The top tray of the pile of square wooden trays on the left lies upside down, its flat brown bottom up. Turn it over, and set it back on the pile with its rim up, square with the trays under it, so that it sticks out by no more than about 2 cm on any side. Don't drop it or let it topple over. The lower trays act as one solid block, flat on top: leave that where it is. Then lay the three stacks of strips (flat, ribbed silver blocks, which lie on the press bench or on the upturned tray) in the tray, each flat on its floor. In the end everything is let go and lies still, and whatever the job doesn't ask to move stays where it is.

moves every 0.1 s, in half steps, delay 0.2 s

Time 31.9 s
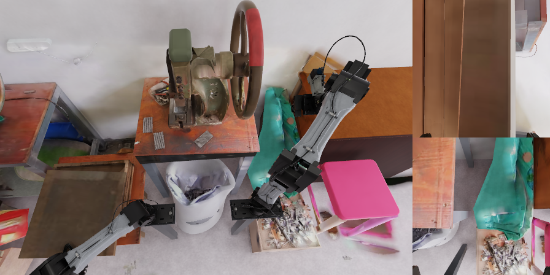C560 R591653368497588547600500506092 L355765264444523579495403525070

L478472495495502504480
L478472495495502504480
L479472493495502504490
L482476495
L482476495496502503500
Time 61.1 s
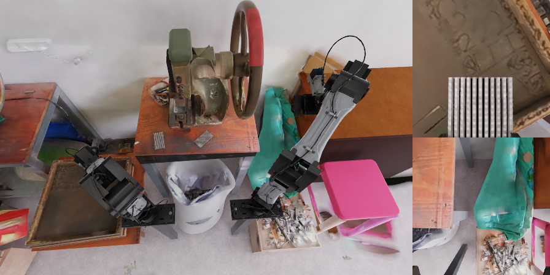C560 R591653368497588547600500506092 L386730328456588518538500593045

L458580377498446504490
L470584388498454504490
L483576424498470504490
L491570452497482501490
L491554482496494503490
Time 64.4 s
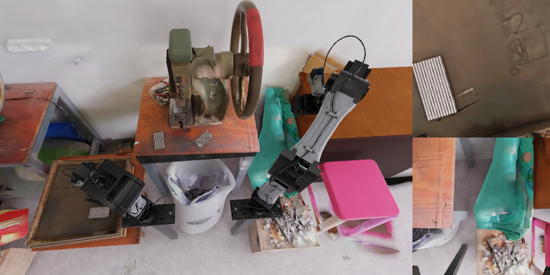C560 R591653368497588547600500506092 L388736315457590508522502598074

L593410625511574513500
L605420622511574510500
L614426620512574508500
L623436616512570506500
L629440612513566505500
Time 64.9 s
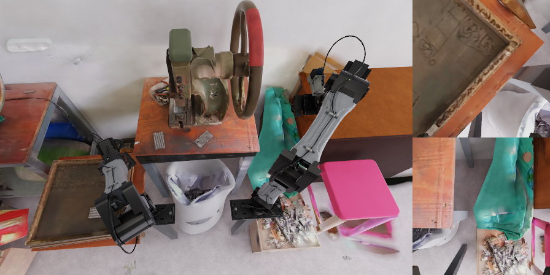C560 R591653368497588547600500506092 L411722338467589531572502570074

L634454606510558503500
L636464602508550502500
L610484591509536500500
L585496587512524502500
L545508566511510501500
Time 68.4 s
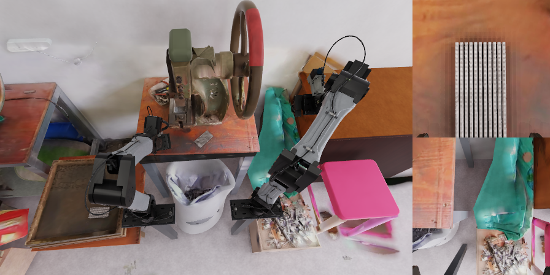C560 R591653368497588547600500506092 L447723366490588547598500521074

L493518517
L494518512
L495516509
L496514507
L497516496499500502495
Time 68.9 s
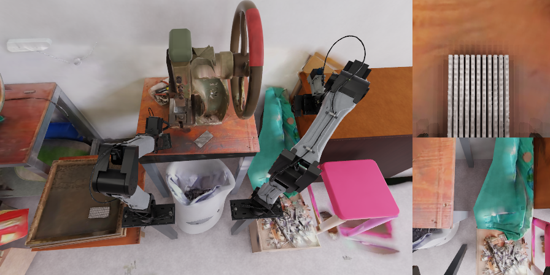C560 R591653368497588547600500506092 L446729370489587548598500522074

L499522484493500501495
L499522484493500501478
L500522482493500501480
L500518482491500500490
L500518482491500500500
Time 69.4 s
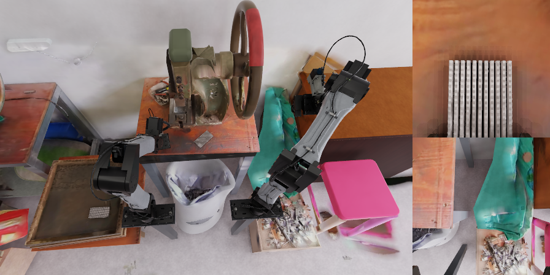C560 R591653368497588547600500506092 L446729371488586549598501522055

L500516482493500501500
L500518482491500500500
L500512487494500499485
L500508491496500500485
L501506489496500500491
L501506489496500500491
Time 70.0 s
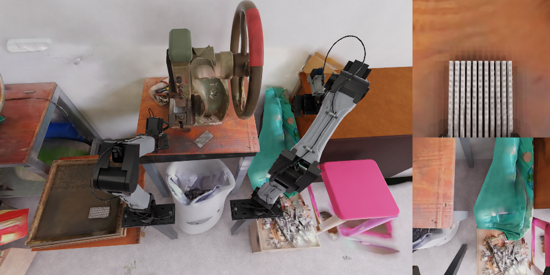C560 R591653368497588547600500506092 L446729371488586549598501522045

L501506489496500500491
L500508491
L500506491
L500506491
L500506491
L500506491
L500506491
L500506491
L501506494
L501506494
L501506494
L501506494
L501506494
L502486483
L504466475
L496434464500496500490
L491404466509492500490
L446404470518474500490
L400412475525458499490
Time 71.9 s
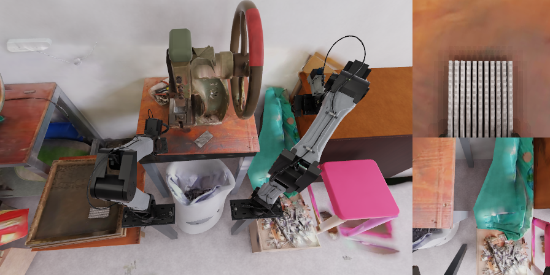C560 R591653368497588547600500506092 L445727361488591539597504522046

L363446465521440502490
L355472454516434504490
L354490451515428506490
L351498448514422507490
L349508448513418509490
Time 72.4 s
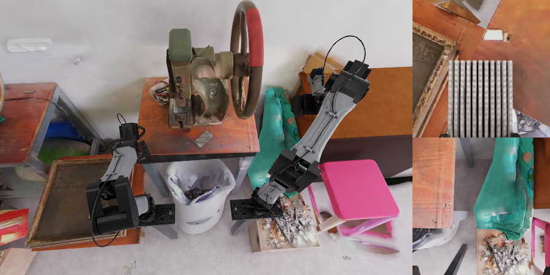C560 R591653368497588547600500506092 L423719349475590535584502554045

L347516448511416513490
L353538440508416511490
L361548434507416513490
L374566430505420512490
L387580428505424512490
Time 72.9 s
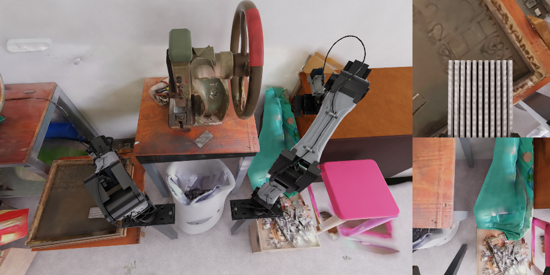C560 R591653368497588547600500506092 L396728336459589518543502590045

L414590431503436511490
L438592436502446510490
L460578459501462512490
L469564477501474512490
L472544492502484513490
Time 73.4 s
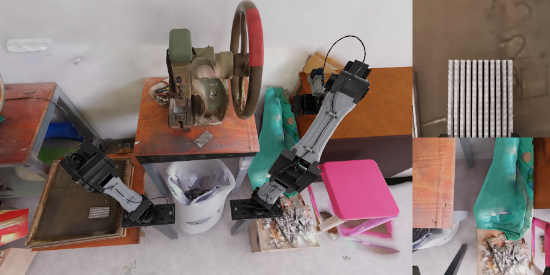C560 R591653368497588547600500506092 L380750323454589499501502600046

L470532498502490513490
L470518500502492513490
L471508503502494513490
L468498506502494513490
L467494508502494514490
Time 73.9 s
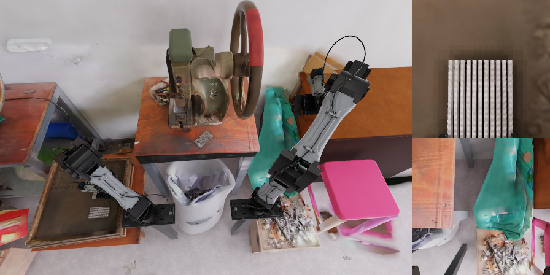C560 R591653368497588547600500506092 L381762320455589496495502600046

L467492508502494513514
L469492507502494513512
L469488508502494513526
L471486512505496512518
L470488514506496510509
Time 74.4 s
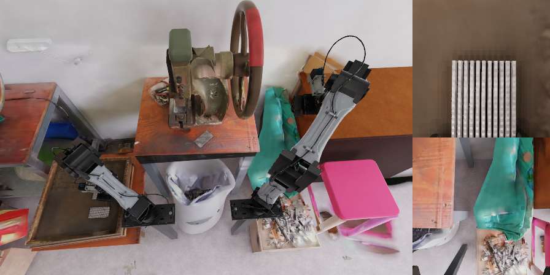C560 R591653368497588547600500506092 L380764319454589494494503600061

L472488515506498510500
L472488515506498510500
L472488515506498510500
L472488515506498510500
L472488515506498510500
L475488514504498509500
L478490511503498506500
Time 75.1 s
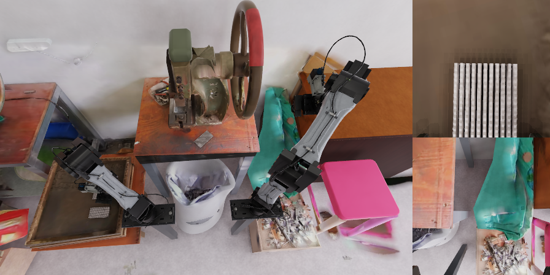C560 R591653368497588547600500506092 L380763319453588494494503600074

L483492507503498506500
L487494504
L488494505
L492496503
L492496503
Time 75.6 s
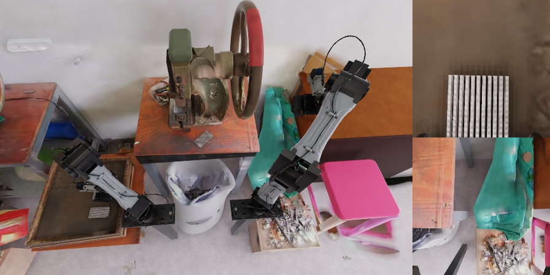C560 R591653368497588547600500506092 L378763321451587495493501600074

L492496503
L492496503
L492496503
L494496503
L494496503
L495496502
L494496503
L495498502
L495496502
L495498502
L496498503
L495498502
L496474503
L496450503
L492410528503508504500
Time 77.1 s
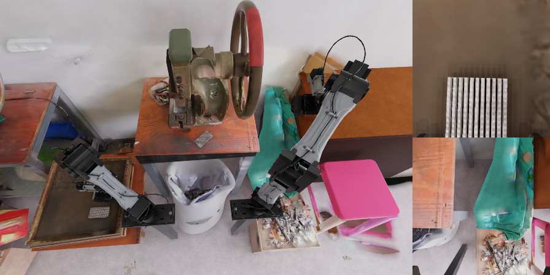C560 R591653368497588547600500506092 L377763321451587495493501600074

L487382556509516509500
L500372599513536514500
L519370632518554514500
L558378636519572512500
L581382630520582510500
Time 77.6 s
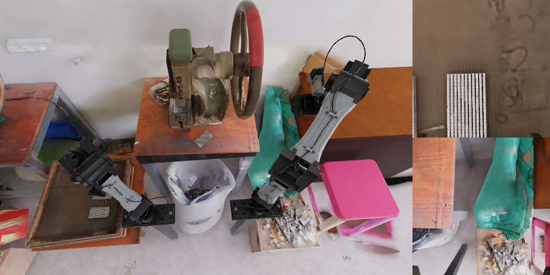C560 R591653368497588547600500506092 L379746327451587500501500600074

L612392614520592510500
L635406600518600509500
L658426578516606508500
L672444560514610507500
L681456547514612507500
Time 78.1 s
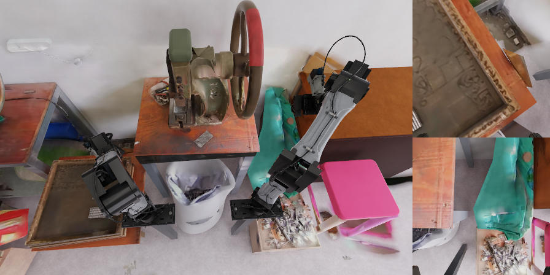C560 R591653368497588547600500506092 L396723350454580539552489584074

L685462540516614508500
L690470529515614510500
L694478522515614510500
L698484513515612510500
L698488508515610510500
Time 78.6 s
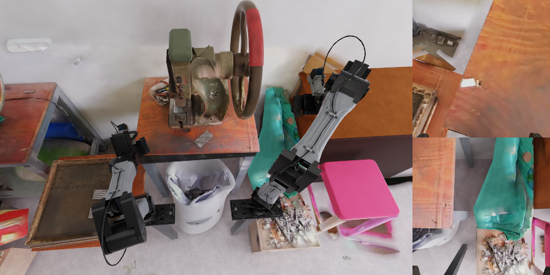C560 R591653368497588547600500506092 L425713359484572568592487536074

L695492507518604509500
L691500505515596510500
L682508505512584508500
L672506511512574506500
L644510530516560504500
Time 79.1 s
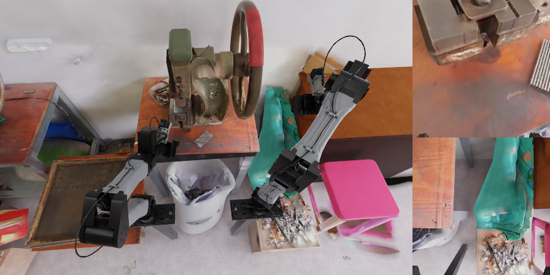C560 R591653368497588547600500506092 L466712364533565569592493462074

L619522539514548503500
L580536528507532504500
L554536517504522502500
L533514506504514500500
L526496502505512498500
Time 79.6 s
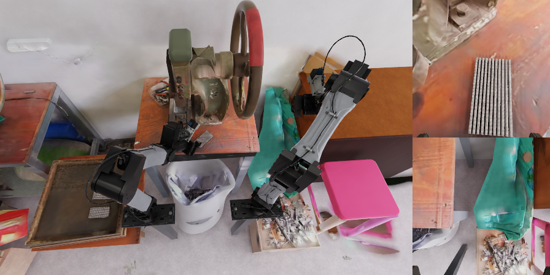C560 R591653368497588547600500506092 L488720371551563559577498436074

L525484499506510497500
L523484499505510498500
L522486498505510498500
L522486498505510498500
L522486498505510498500
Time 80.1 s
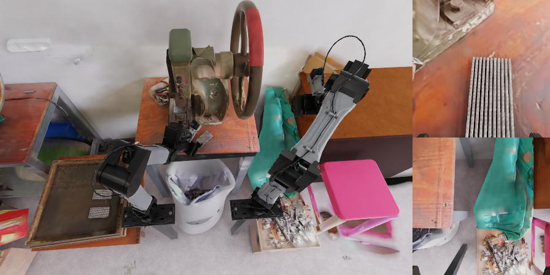C560 R591653368497588547600500506092 L490722372551563558576499435074

L522488498505510498500
L522488498505510498500
L520488497504510497500
L520488497503510499500
L520488497503510499500
L520488497503510499500
L520490497503510499500
L521490495503510499500
L515490497503508499500
L513492496503506499500
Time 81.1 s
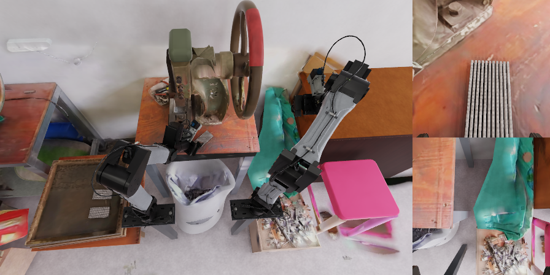C560 R591653368497588547600500506092 L490721372552562558575499434074

L513492496503506499500
L513494496503506499500
L513492498503506499500
L513492498503506499500
L513492498503506499500
L513492498503506499500
L511492497503506499500
L510492498
L507494499
L506494501
L506494501
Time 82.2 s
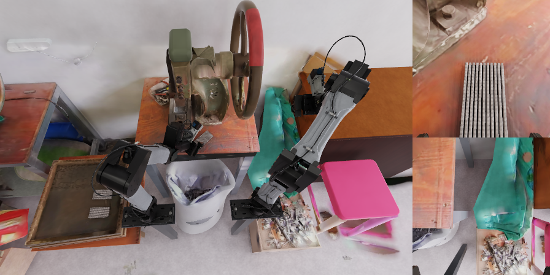C560 R591653368497588547600500506092 L491721372553562557574499432074

L510508503
L512520506
L512530506
L511534506
L511528506
L509524505
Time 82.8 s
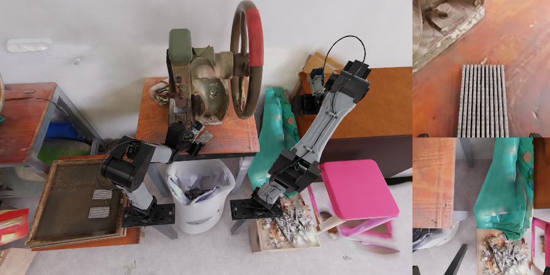C560 R591653368497588547600500506092 L493724373554561558573500432074

L505520503
L503518504
L497526494495498502495
L490536484490498506495
L491528486491498504478
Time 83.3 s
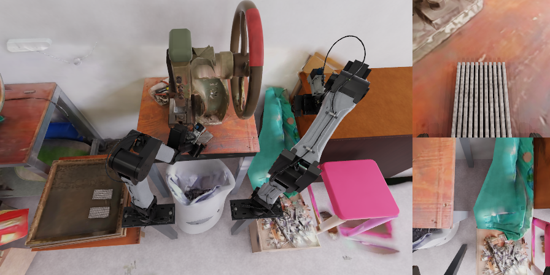C560 R591653368497588547600500506092 L494729374555561557572500431073

L491524486491498504480
L492524485491498504490
L492524485491498504500
L492524485492498503500
L492524485492498503500
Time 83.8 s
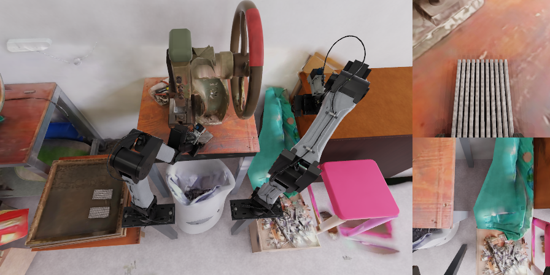C560 R591653368497588547600500506092 L494730374554562557573500431050

L495518488492498503485
L497512489495498502485
L498512490495498502490
L497514489495498502491
L496514491495498502491
L497514489
L497514489
L497514489
L497514489
L497514489
L496512491
L496512491
L490492484
L482472477
L464434470497494501490
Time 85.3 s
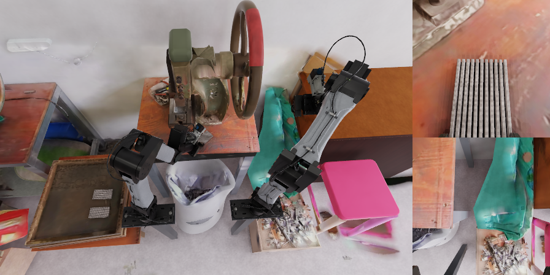C560 R591653368497588547600500506092 L494730374554562557573500431046

L446406470503488499490
L410396487512472495490
L374406504516458495490
L345444503510442498490
L334466499507436499490
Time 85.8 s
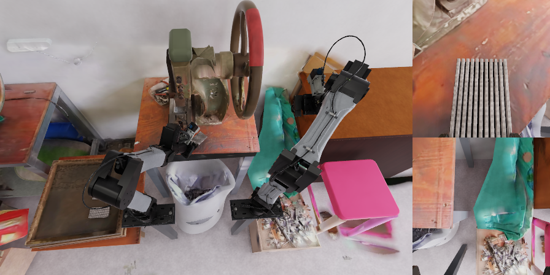C560 R591653368497588547600500506092 L484718367549566558577498437046

L326478500506426501490
L318486498506418501490
L314492498506410501490
L309498495505402503490
L311508487504400502490
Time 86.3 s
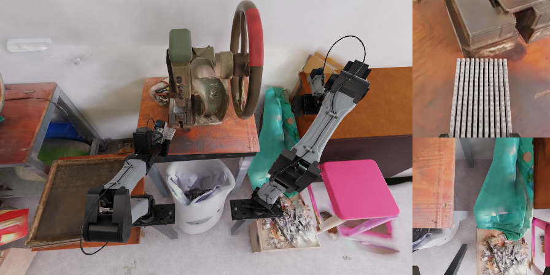C560 R591653368497588547600500506092 L452713366518564574597499477046

L308512484505396503490
L305526475504392502490
L308536466502392501490
L310542458504392502490
L311538456504392505490
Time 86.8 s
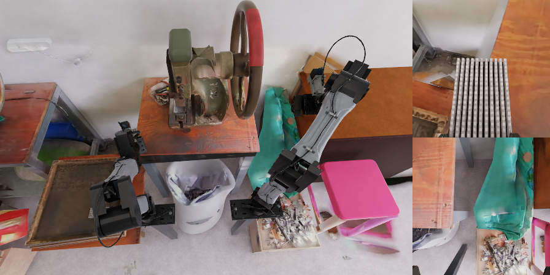C560 R591653368497588547600500506092 L417717365469564571592500540046

L315536453508396506490
L318538451511398510490
L337556436510406512490
L355574423508412511490
L390584412506424510490
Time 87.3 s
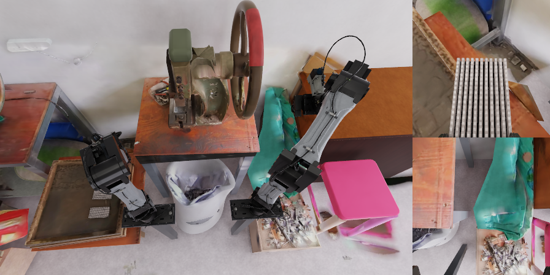C560 R591653368497588547600500506092 L384732358434565537550502587045

L417586407504434509490
L449574429504452509490
L465566450504466509490
L474548473504478509490
L476538481503484508490
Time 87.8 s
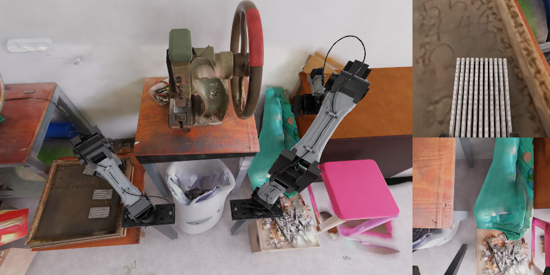C560 R591653368497588547600500506092 L369754345424564509513502599045

L476520485503488508490
L475510487503488508490
L477502488503490508490
L477498488503490508490
L480496487503490508514
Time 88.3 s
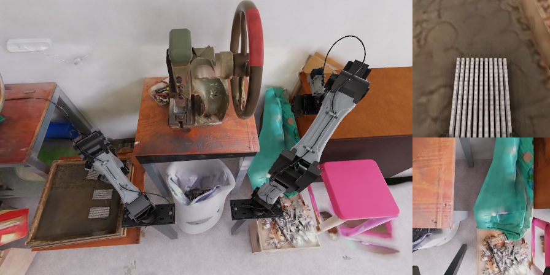C560 R591653368497588547600500506092 L369763343423564506509501600045

L480492487501490507512
L481490485501490507526
L481488485502490505518
L483488485502490505509
L482488486502490505500
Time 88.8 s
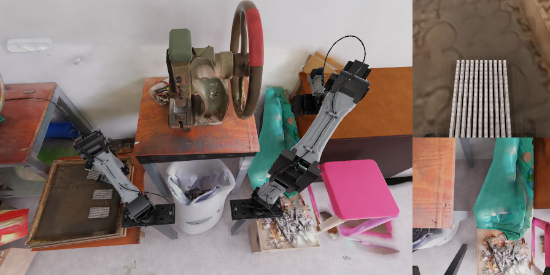C560 R591653368497588547600500506092 L368764344423563506509501600070

L482488486500492504500
L482488486500492504500
L482488486500492504500
L482488486500492504500
L482488486500492504500
L482488486502492505500
L485488490502494505500
L490488497502496505500
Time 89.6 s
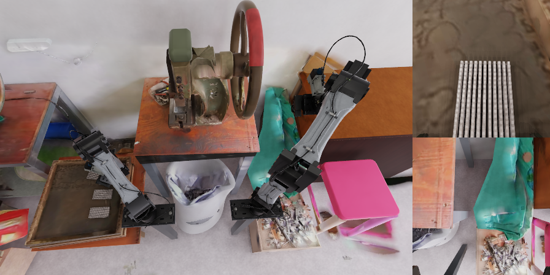C560 R591653368497588547600500506092 L368764343423563506508501600074

L491490500
L491490500
L493490501
L493490501
L493490501
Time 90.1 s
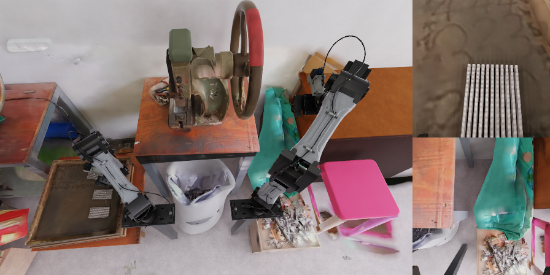C560 R591653368497588547600500506092 L367763342422563504506501600074

L493490501
L493490501
L493492501
L496494500
L496494500
L497494501
L497496501
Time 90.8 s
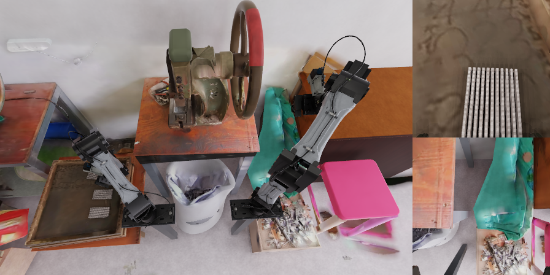C560 R591653368497588547600500506092 L366763342421562504505501600074

L497496501
L497496501
L497496501
L497474501
L497452501
L497414501
L498388499
L501370489
L500364482
L503376472
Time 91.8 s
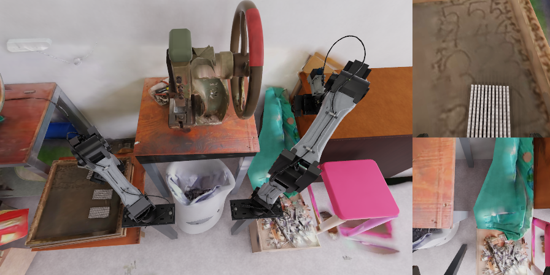C560 R591653368497588547600500506092 L366749342421562503505501600074

L504390471
L508424475
L509448482497506496500
L511480492497508494500
L506494501498506495500
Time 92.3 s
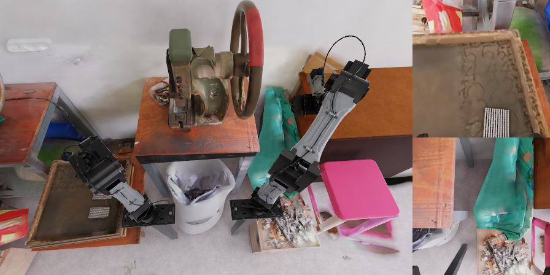C560 R591653368497588547600500506092 L365724337420559502502499600074

L506502505499506497500
L504504505499506497500
L504504505499506497500
L503504506499506497500
L504504505499506497500
L504504505499506497500
L504504505499506497500
L504504505499506497500
L504504505499506497500
L504502505
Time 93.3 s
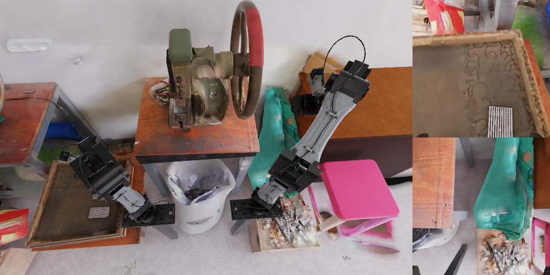C560 R591653368497588547600500506092 L365722336420560502502500600074

L504502502
hold
hold
hold
hold
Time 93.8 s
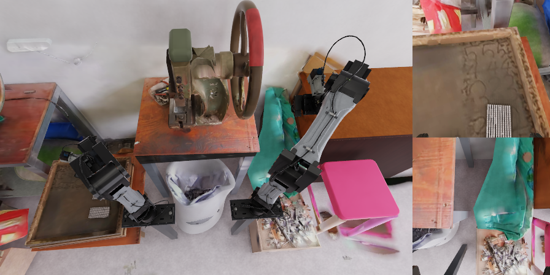C560 R591653368497588547600500506092 L366722336421561503505501600074

hold
hold
hold
hold
hold
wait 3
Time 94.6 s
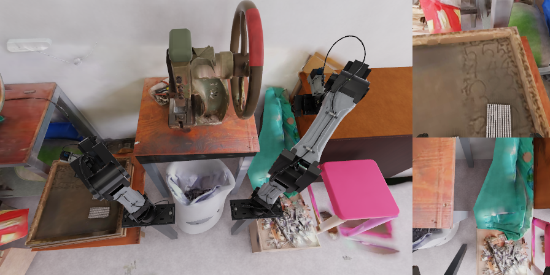C560 R591653368497588547600500506092 L366722336421561504505500600074

hold
hold
hold
hold
hold
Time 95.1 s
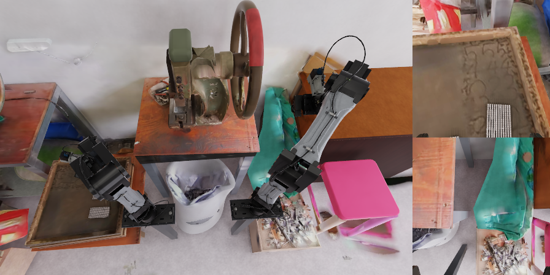C560 R591653368497588547600500506092 L366722336421561504505500600074

done
